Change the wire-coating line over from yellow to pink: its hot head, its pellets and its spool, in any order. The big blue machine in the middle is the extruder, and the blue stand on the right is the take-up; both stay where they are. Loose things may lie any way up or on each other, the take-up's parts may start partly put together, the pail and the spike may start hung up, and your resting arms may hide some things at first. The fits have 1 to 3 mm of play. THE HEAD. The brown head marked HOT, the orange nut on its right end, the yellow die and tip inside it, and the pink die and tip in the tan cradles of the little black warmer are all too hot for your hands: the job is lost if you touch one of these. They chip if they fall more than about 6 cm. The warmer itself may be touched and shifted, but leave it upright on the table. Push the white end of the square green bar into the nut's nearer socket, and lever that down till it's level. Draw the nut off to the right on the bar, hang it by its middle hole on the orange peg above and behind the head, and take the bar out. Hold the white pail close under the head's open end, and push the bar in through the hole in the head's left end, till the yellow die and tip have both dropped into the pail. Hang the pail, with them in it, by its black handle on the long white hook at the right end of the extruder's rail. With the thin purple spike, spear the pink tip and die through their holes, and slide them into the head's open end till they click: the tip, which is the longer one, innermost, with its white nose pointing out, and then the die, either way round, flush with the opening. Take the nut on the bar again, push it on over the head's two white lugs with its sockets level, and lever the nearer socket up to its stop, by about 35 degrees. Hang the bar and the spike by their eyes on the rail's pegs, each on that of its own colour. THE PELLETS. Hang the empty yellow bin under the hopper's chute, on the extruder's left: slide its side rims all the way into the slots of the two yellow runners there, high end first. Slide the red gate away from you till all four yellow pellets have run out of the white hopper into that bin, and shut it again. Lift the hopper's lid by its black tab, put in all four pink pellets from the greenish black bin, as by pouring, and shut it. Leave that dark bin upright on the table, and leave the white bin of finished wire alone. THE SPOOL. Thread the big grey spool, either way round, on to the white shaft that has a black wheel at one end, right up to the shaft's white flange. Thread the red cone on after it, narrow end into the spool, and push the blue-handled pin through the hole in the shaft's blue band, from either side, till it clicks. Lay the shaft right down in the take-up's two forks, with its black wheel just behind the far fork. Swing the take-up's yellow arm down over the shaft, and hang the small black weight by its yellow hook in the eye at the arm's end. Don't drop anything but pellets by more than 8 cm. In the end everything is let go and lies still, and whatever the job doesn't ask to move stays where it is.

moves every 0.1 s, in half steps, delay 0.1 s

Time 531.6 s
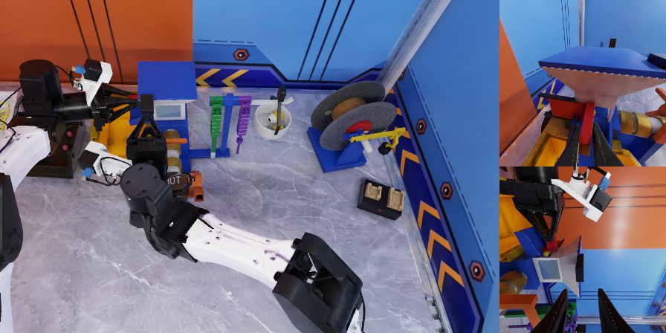C559 R474645357489501599502400501035 L464664386594510533533497406016

L495496528506498500500
L497498521506498500500
L497498518506498500500
L497496515507496499500
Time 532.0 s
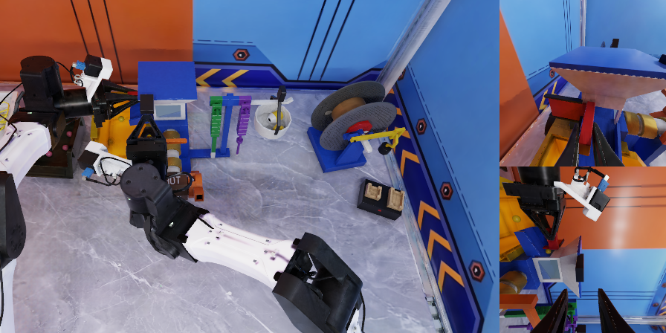C559 R474645357489501599502400501035 L464664388594510532533497406016

L497496515507496499500
L497498515507496499500
L496498514507496499500
L498496510507498499500
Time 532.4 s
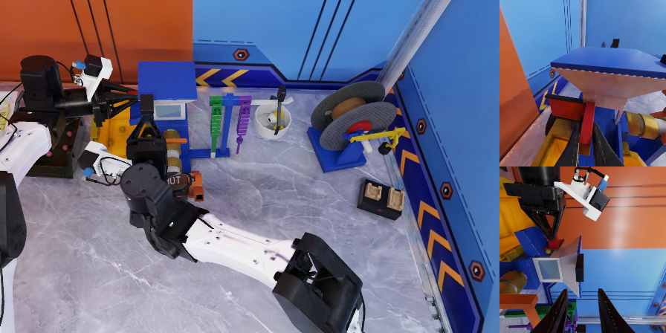C559 R474645357489501599502400501035 L463664388594510533533497406016

L498498507506498500500
L500498506
L498498504
L498498504
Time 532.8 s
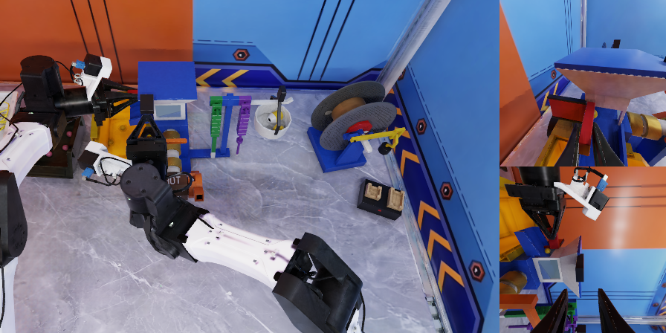C559 R474645357489501599502400501035 L463663389594509533533498406016

L500498503
hold
hold
hold
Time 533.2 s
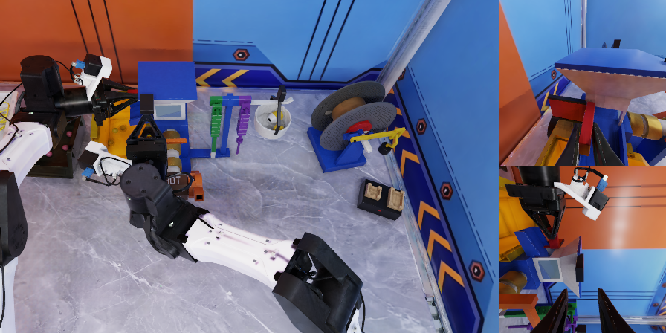C559 R474645357489501599502400501035 L463663389594509533533498406016

hold
hold
hold
hold
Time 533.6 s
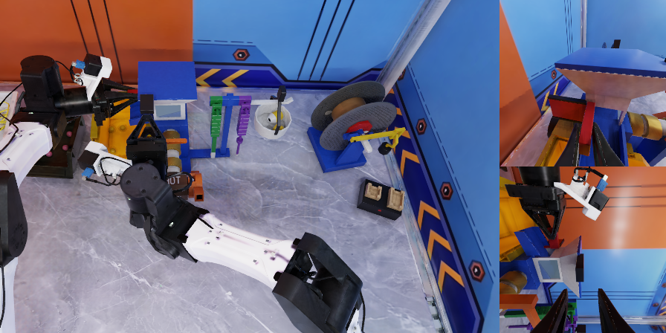C559 R474645357489501599502400501035 L463663389594509533533498406016

hold
L501498489
L503498476
L507500465
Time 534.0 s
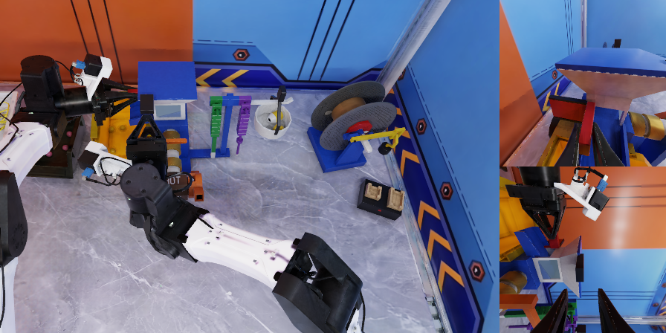C559 R474645357489501599502400501035 L463663389594508534534501406016

L509500452
L509500450
L508500448
L504500462
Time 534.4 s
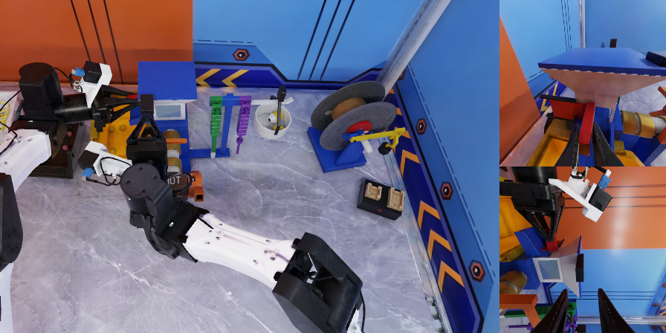C559 R474645357489501599502400501035 L464663384594508534534501406016

L505500464
L504500465
L506500461
L504500468
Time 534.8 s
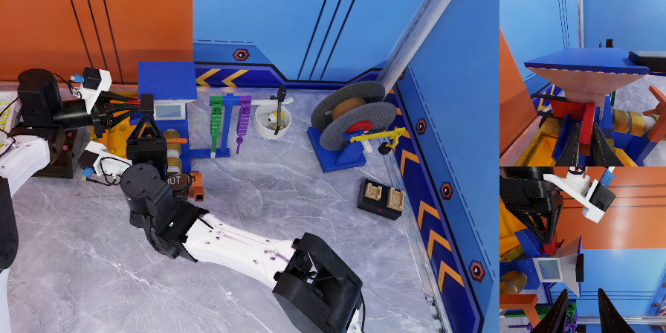C559 R474645357489501599502400501035 L464663381593508535535501406016

L504500470
L504500468
L504500465
L505500464
